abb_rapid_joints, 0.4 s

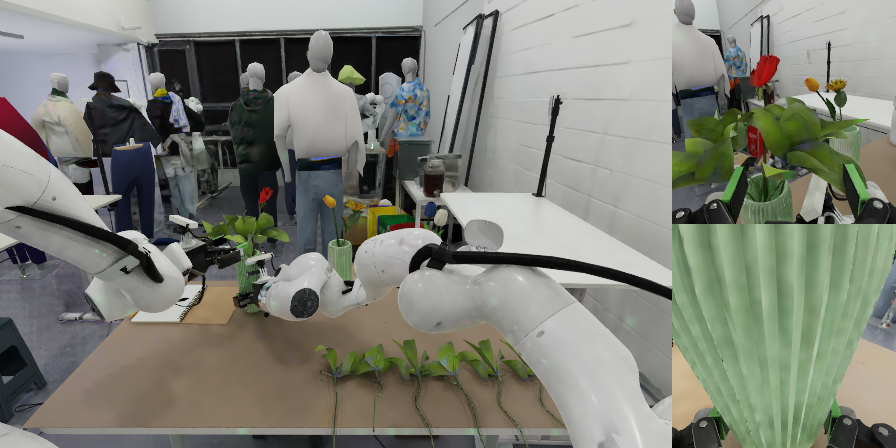R joints 31 63 18 -54 -133 169 121, 676 242 44, 75 56 -35, 60 -80 0, 73. L joints -16 -11 10 -146 -142 125 158, 590 241 246, 80 -59 6, -60 -80 0, 82. Camera -304 -32 606, 94 1 -33, 1 -100 -1
T_ROB_R: MoveAbsJ [31.5,63.4,18.2,-54.2,-133.1,168.9,121.0], vmax, fine, tool0;
T_ROB_R: g_MoveTo 72.8;
T_ROB_L: MoveAbsJ [-16.0,-11.4,10.1,-146.4,-142.2,124.5,157.6], vmax, fine, tool0;
T_ROB_L: g_MoveTo 82.5;

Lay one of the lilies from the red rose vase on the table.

T_ROB_R: MoveAbsJ [31.5,63.4,18.1,-54.2,-132.9,168.9,121.0], vmax, fine, tool0;
T_ROB_R: g_MoveTo 32.5;
T_ROB_L: MoveAbsJ [-16.9,-8.4,9.1,-142.8,-144.6,125.6,158.3], vmax, fine, tool0;
T_ROB_L: g_MoveTo 42.9;
